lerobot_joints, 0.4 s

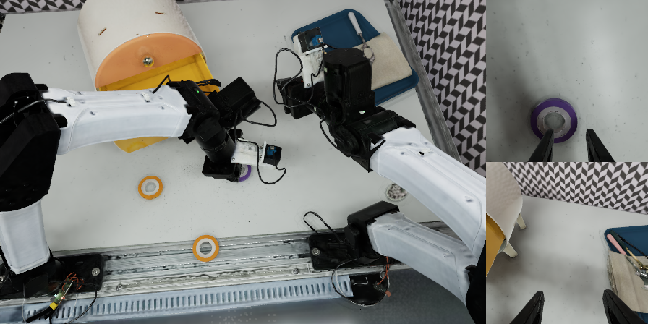R joints 18 56 27 0 -1 0, 315 -204 166, 83 27 -48, 31 -95 0, 62. L joints -59 116 81 -43 11 44, 183 -70 37, -8 -27 -96, -97 25 1, 31. Camera -109 -67 713, 42 -3 -91, -9 -100 -1
{"right_j1.pos": 17.9, "right_j2.pos": 55.9, "right_j3.pos": 27.2, "right_j4.pos": 0.5, "right_j5.pos": -0.8, "right_j6.pos": -0.2, "right_grip.pos": 69, "left_j1.pos": -59.2, "left_j2.pos": 116.2, "left_j3.pos": 80.5, "left_j4.pos": -42.9, "left_j5.pos": 11.4, "left_j6.pos": 43.9, "left_grip.pos": 35}

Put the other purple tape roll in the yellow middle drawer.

{"right_j1.pos": 17.9, "right_j2.pos": 55.9, "right_j3.pos": 27.2, "right_j4.pos": 0.5, "right_j5.pos": -0.8, "right_j6.pos": -0.2, "right_grip.pos": 69, "left_j1.pos": -59.1, "left_j2.pos": 117.4, "left_j3.pos": 79.0, "left_j4.pos": -40.1, "left_j5.pos": 11.4, "left_j6.pos": 44.0, "left_grip.pos": 34}
